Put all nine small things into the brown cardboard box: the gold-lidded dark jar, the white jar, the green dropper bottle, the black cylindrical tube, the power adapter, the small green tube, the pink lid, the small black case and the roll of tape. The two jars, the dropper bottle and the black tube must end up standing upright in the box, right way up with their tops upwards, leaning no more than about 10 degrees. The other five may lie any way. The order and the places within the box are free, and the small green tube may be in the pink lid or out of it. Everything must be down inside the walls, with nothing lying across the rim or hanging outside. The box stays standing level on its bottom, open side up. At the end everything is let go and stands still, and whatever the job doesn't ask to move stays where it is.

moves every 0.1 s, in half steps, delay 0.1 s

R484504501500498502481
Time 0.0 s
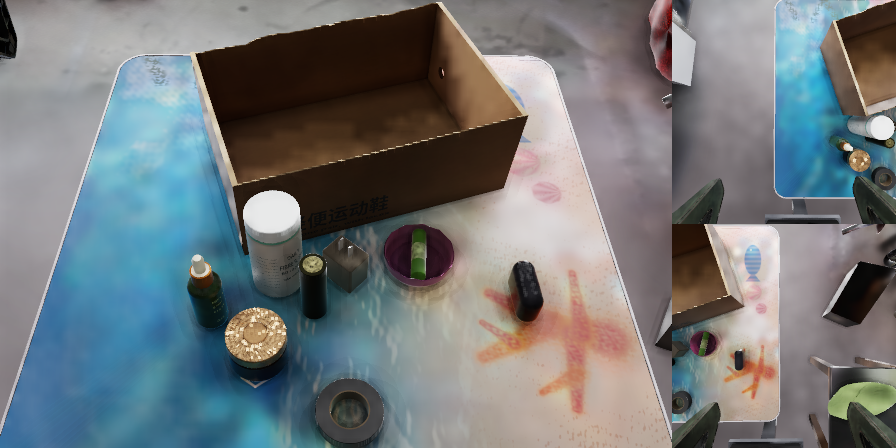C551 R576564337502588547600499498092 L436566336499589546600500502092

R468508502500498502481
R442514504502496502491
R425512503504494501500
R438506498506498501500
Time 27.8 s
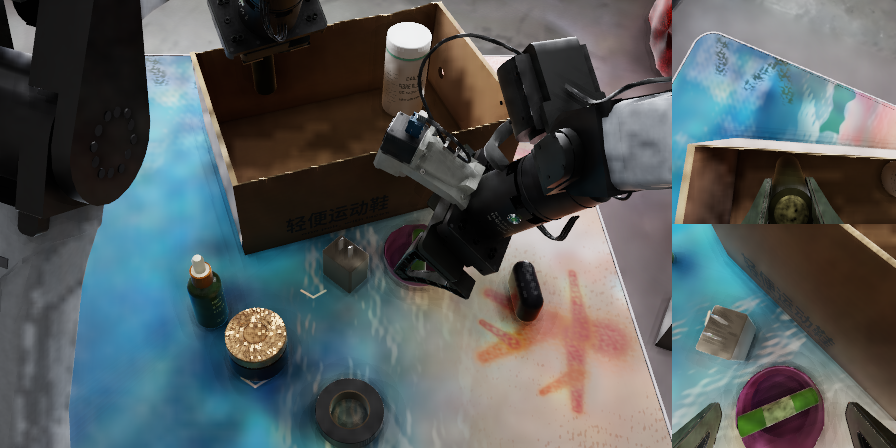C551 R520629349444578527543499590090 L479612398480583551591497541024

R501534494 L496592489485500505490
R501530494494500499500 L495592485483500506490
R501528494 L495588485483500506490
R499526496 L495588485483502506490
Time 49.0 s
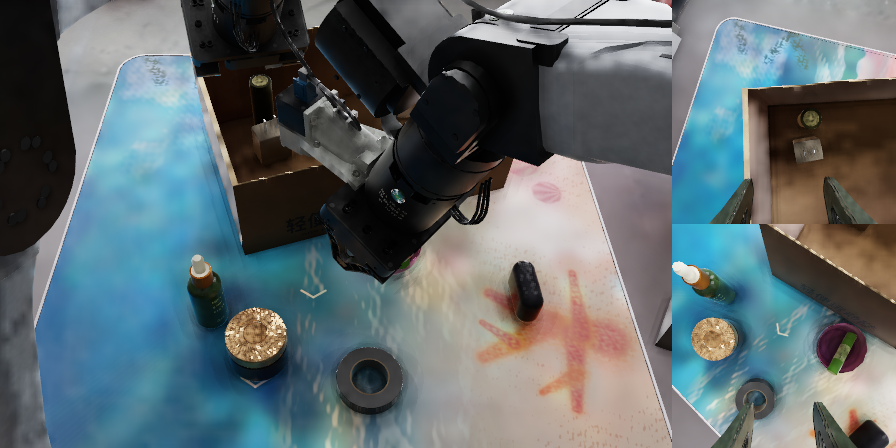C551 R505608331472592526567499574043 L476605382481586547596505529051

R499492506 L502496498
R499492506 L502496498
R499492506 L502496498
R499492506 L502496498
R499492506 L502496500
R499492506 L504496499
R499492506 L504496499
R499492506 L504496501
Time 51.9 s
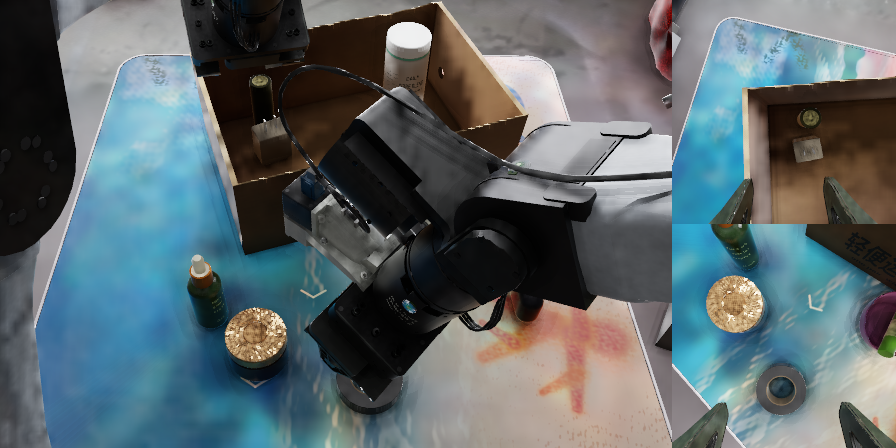C551 R506619317469591527565500576081 L476605382481586547596505529051

R509514486
R509514486
R510514488
R506510491
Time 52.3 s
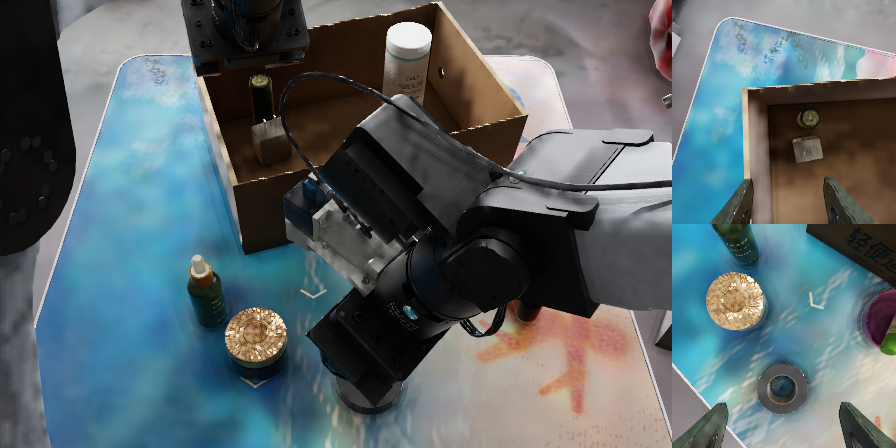C551 R507620316469591527566500576081 L476605382481586547596505529051

R503504495
hold
hold
hold
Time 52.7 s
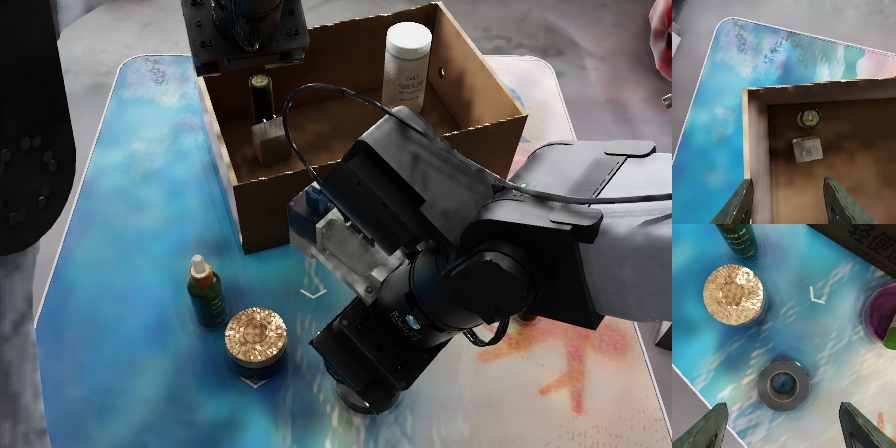C551 R507620316470591527566499575081 L476605382481586547596505529051

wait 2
R500518500
R502536498498498500500
R505552495
R507556493495498495500
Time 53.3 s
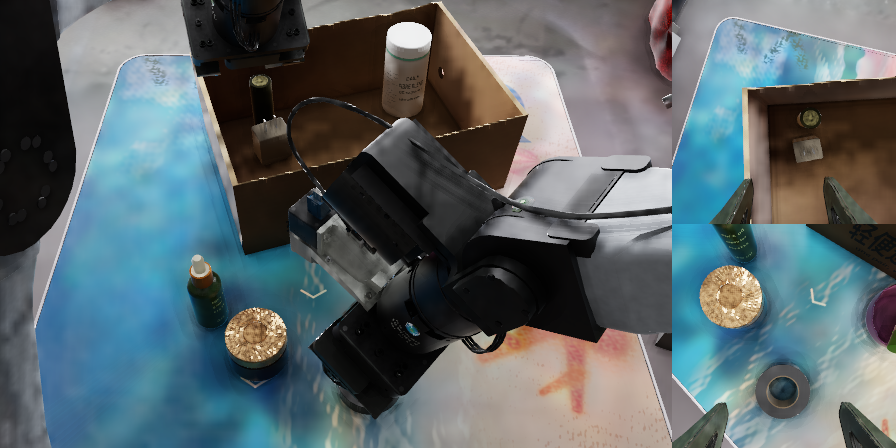C551 R507623316468590529566499575081 L476605382481586547596505529051

R507556493493498495500
R507550493493498495500
R505534495493498495500
R503530495493498495500
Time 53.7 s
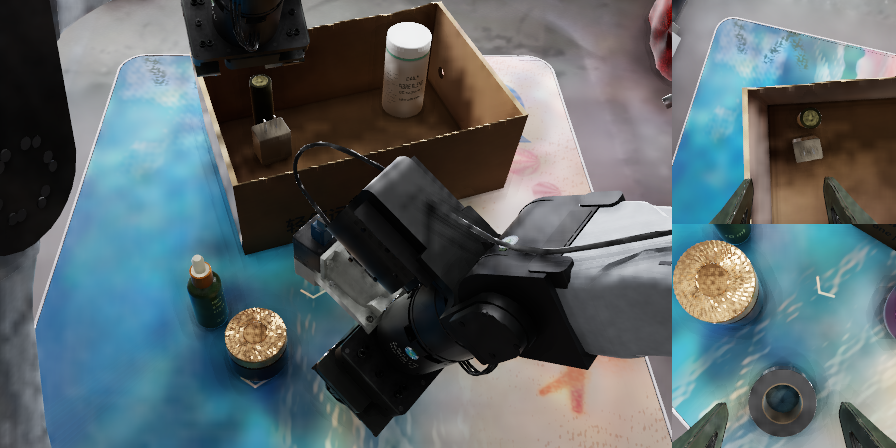C551 R507630316469591528566499575081 L476605382481586547596505529051

R502528498495498497500
R503532495495498497500
R505532495495498495500
R505526495495498495500
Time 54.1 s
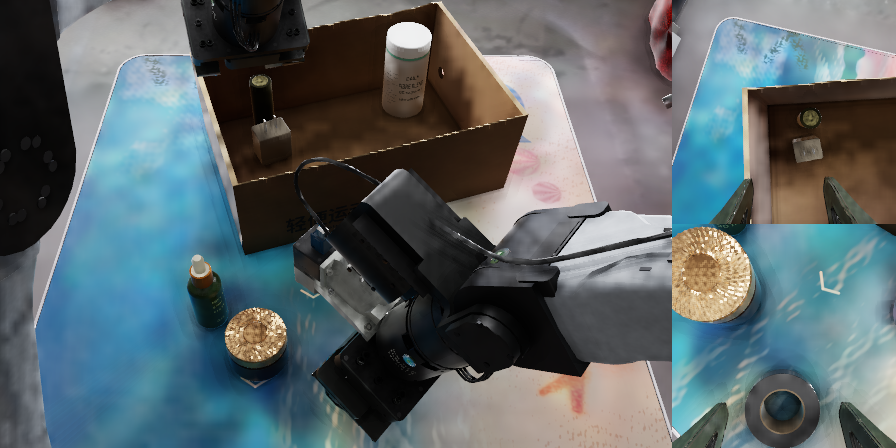C551 R507633316469590529566499575081 L476605382481586547596505529051

R505524495495498497500
R503524495495498497500
R503522495495498495500
R503518495493498495500
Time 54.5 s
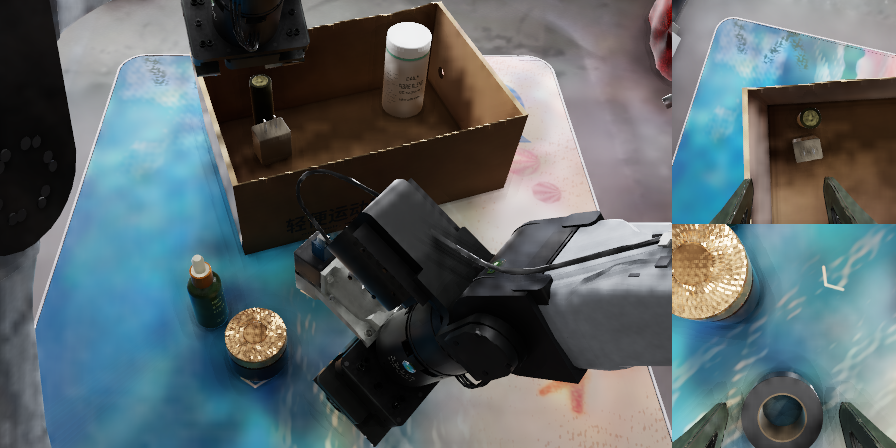C551 R507634316469591528566499575081 L476605382481586547596505529051

R503514495495498497500
R503512495
R503512495
R502512498
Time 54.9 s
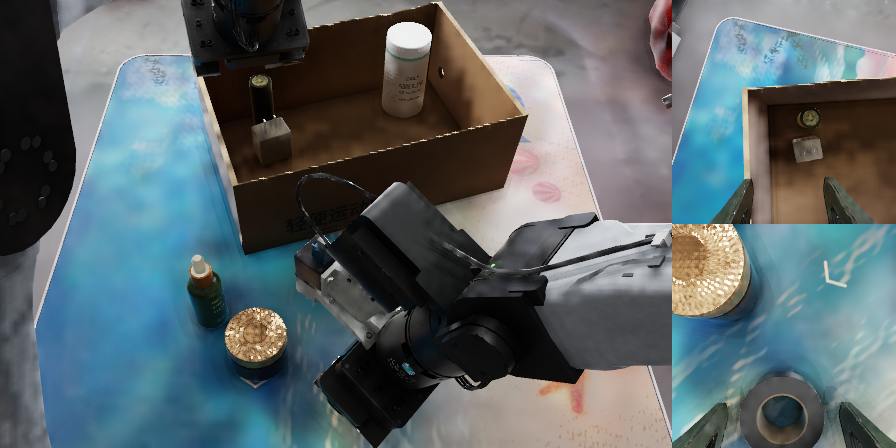C551 R507635316469591528566499575081 L476605382481586547596505529051

R502510498
R500506498
hold
hold
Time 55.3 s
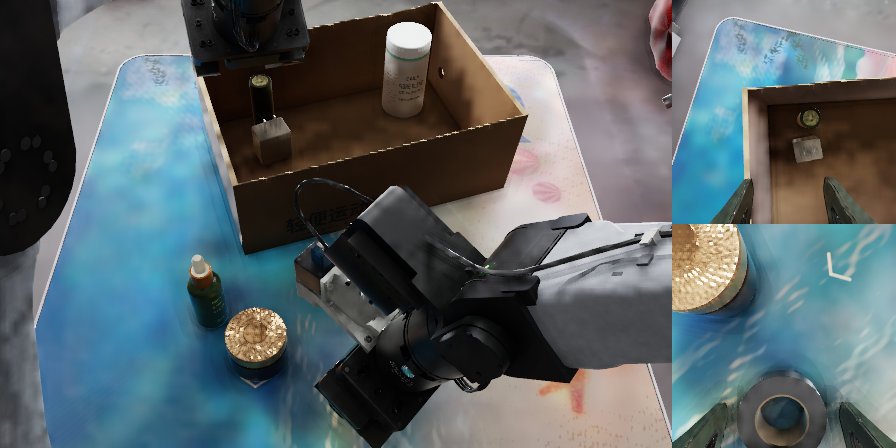C551 R508636315470592527566499575081 L476605382481586547596505529051

hold
R498500500498498500462
R500500500498500500462
R498498500500500500483
R498496500500500500487
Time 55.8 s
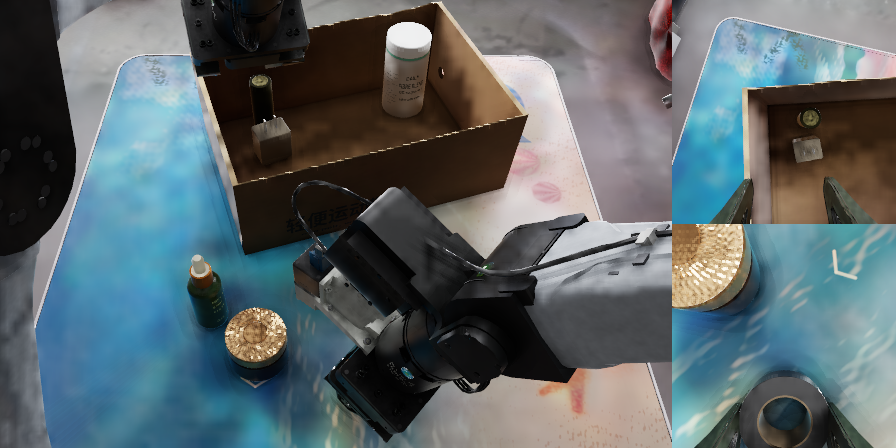C551 R507637315470592526565500576057 L476605382481586547596505529051

R498496500500500500487
R498496502500500500487
R490474510505500505490
R479452518508500511490
R479430518508500511490
R480412520511500512490
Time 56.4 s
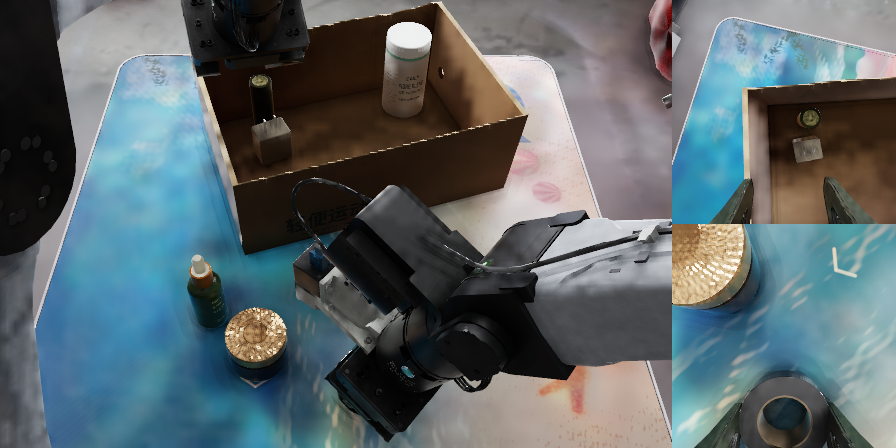C551 R508634315471592525565500576057 L476605382481586547596505529051

R490394533511500512490
R500386543510502510490
R513380567510504508490
R523380583510504508490
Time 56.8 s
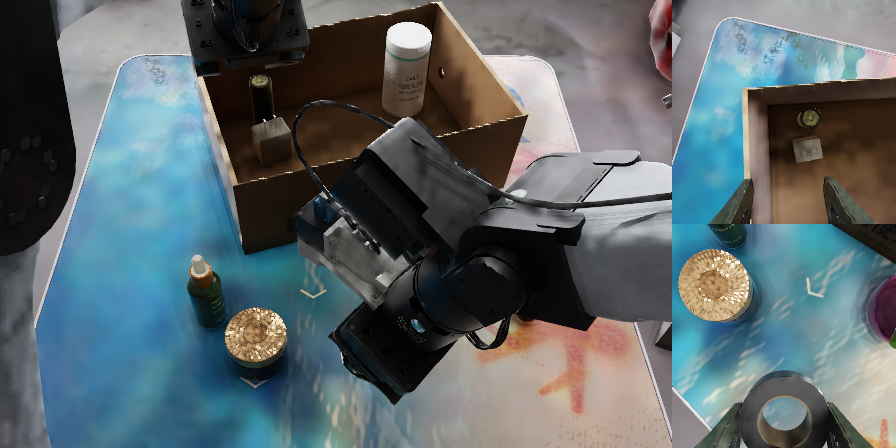C551 R510620319471592526567500574058 L476605382481586547596505529051

R522398589507504507490
R517420584507502505490
R515442576503500504490
R515456576502502502490
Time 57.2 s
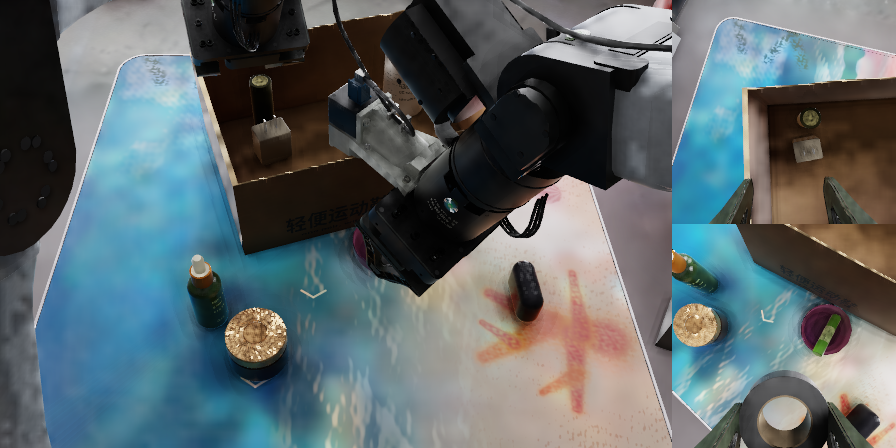C551 R515607333472592529571500570058 L476605382481586547596505529051

R513456583502502502490
R511458585502502502490
R506468560
R504472560505502503490
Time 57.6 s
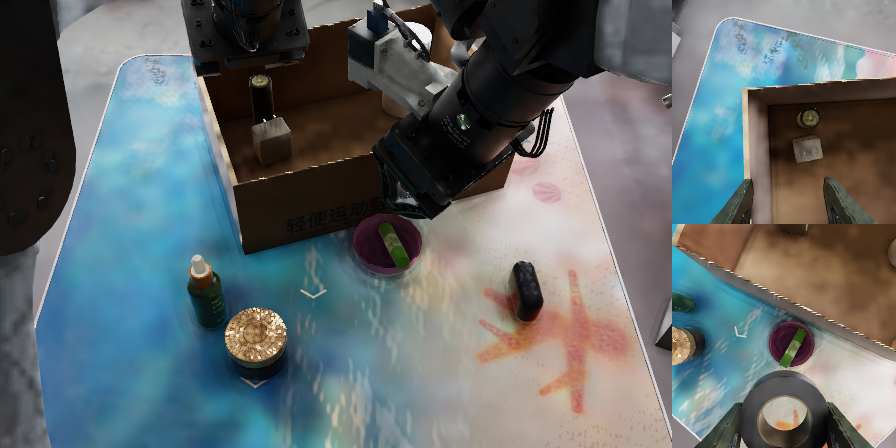C551 R518603346474592529573499568058 L476605382481586547596505529051

R504474569503504504490
R508474588503506504490
R507480564
R505486564502504502490
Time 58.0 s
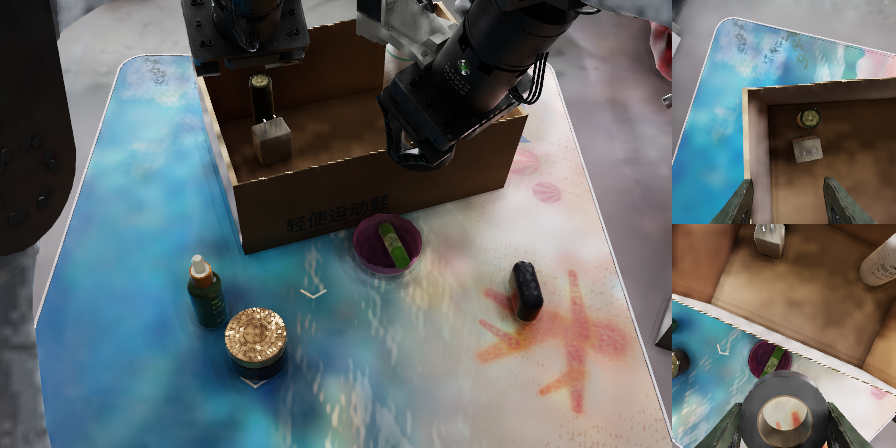C551 R519601357475592530576500565058 L476605382481586547596505529051

R502486573502504502490
R504490591502508502490
R505492566500506502490
R503500565502506502490
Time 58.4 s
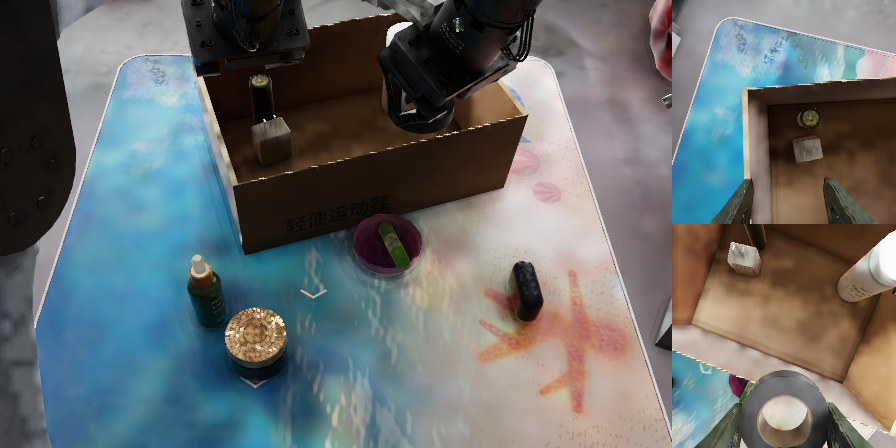C551 R520602368476592530578500563058 L476605382481586547596505529051

R498504572503504504490
R497512586503506504490
R500512563
R497524554
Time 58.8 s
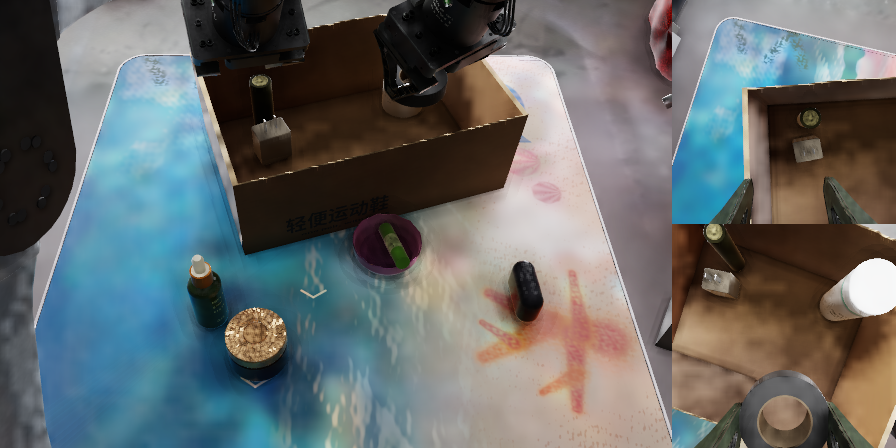C551 R520605379477593530580500561058 L476605382481586547596505529051

R493532555502504502490
R489544566505504503490
R494536550502504502490
R495544538
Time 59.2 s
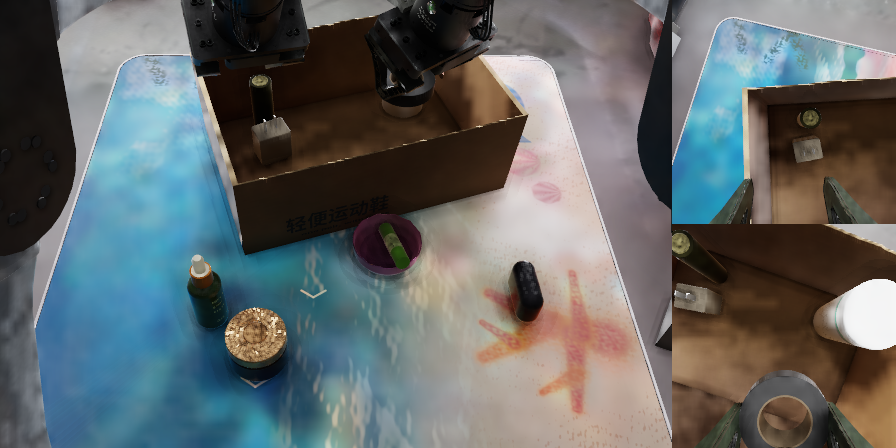C551 R518613386477593529580501560058 L476605382481586547596505529051

R493548536505504503490
R493560536505504503490
R499560516
R504568501494504499490
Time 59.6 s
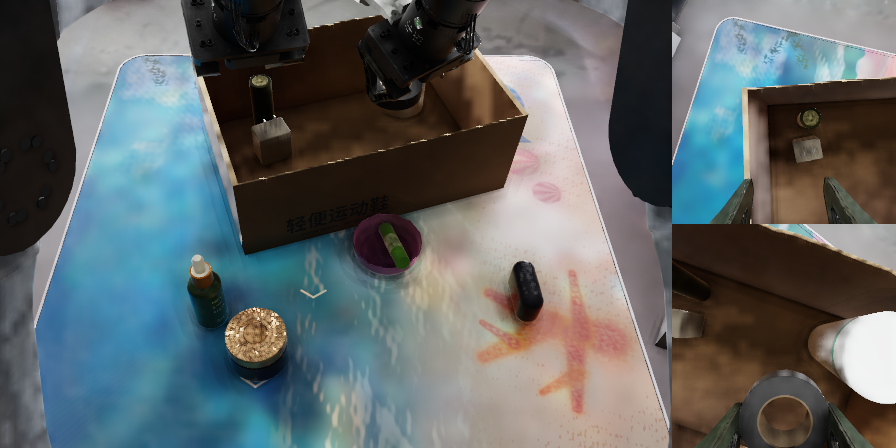C551 R516620392476591534580499560058 L476605382481586547596505529051

R505564497494504499490
R505558497496504499490
R507554495494504499490
R507542495494504499490
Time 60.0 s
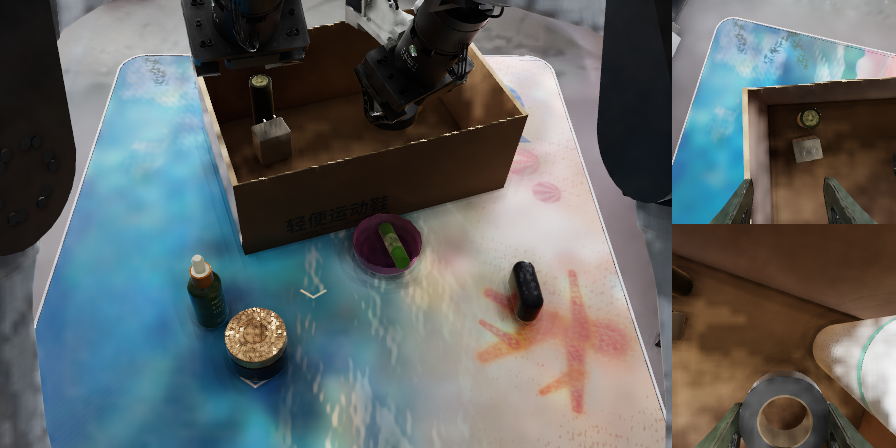C551 R516627393476591533580499560058 L476605382481586547596505529051

R507538495496504499490
R505534497
R507536495
R507536495496504499490
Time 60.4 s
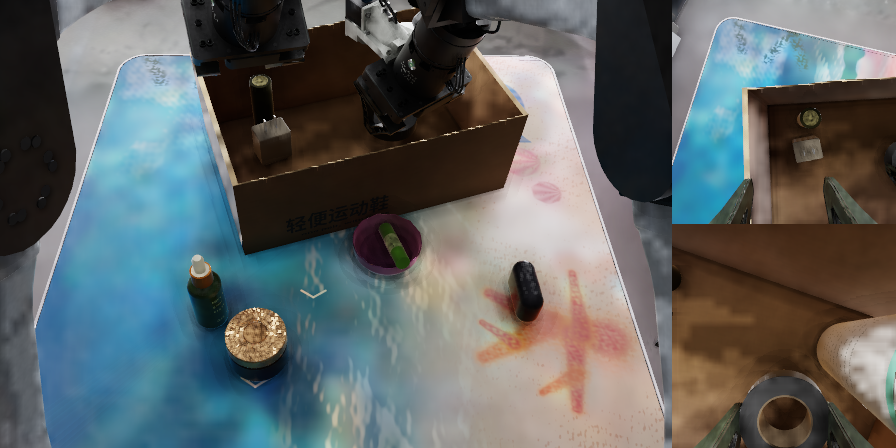C551 R516630393476591534580499560058 L476605382481586547596505529051

R507534495496504499490
R507534495496504499490
R507532495496504499490
R507528495496504499490
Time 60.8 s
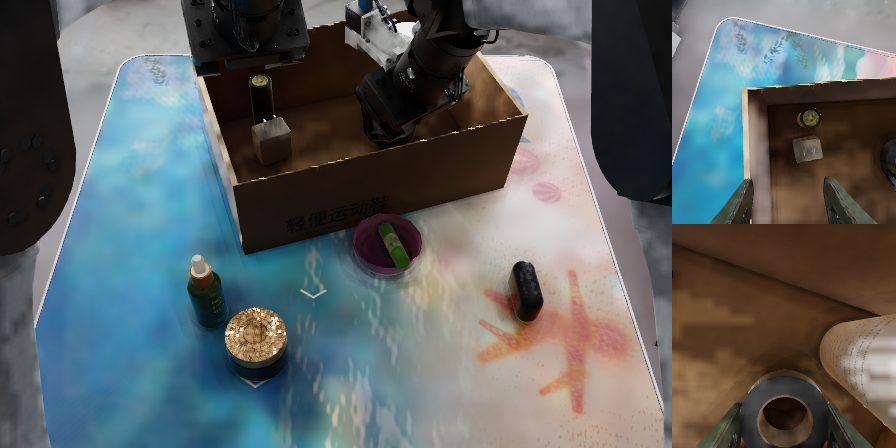C551 R516632393476591534580499560058 L476605382481586547596505529051

R507524495494504499490
R505522497496504499490
R505518497
R505516497
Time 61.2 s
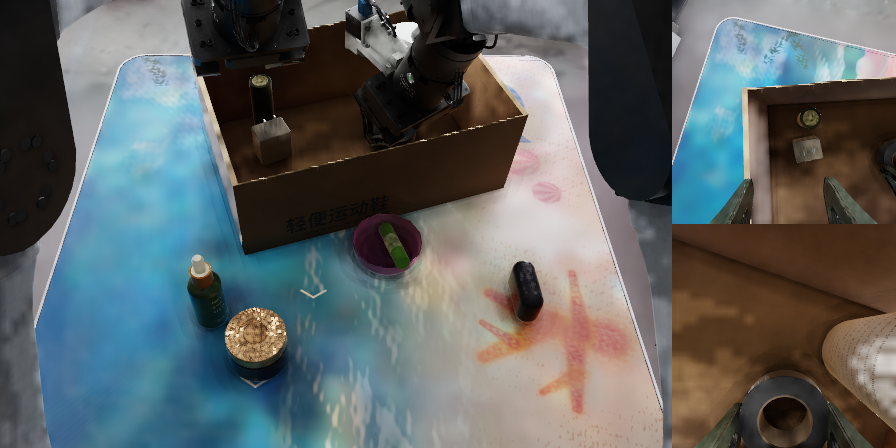C551 R516633392476591533580499560058 L476605382481586547596505529051

R505516497
R505516497
R505512497
R506506499
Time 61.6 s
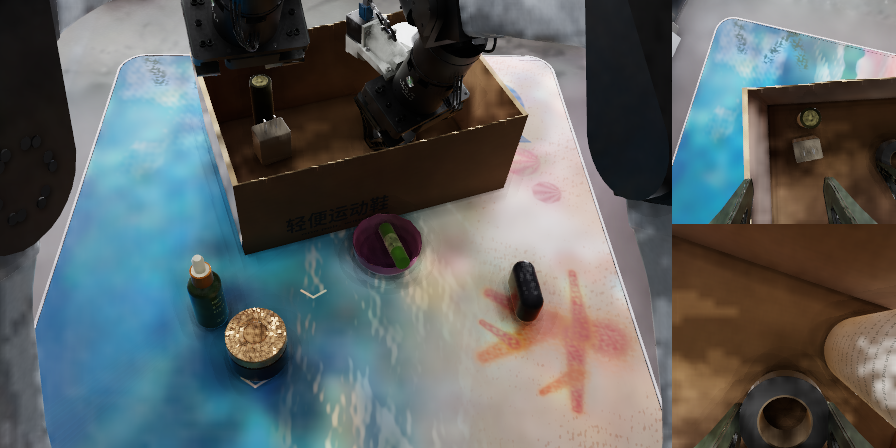C551 R516635392476592532581500559058 L476605382481586547596505529051

R504500501
R504498501
R504500501
hold
hold
